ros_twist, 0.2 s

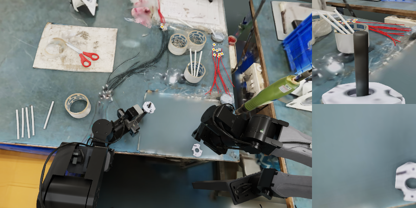R 210 -119 111, 23 14 -96, -65 -71 -26, 56. L 356 44 92, 39 -92 -5, -92 -39 -8, 7. Camera 128 152 744, 35 -22 -91, -26 -96 13

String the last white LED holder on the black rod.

right_twist: {linear: {x: -0.049, y: -0.032, z: -0.068}, angular: {x: -0.05, y: 0.09, z: 0.07}}
right_gripper: {position: 0.056}
left_twist: {linear: {x: 0.000, y: 0.000, z: 0.000}, angular: {x: 0.00, y: 0.00, z: 0.00}}
left_gripper: {position: 0.000}
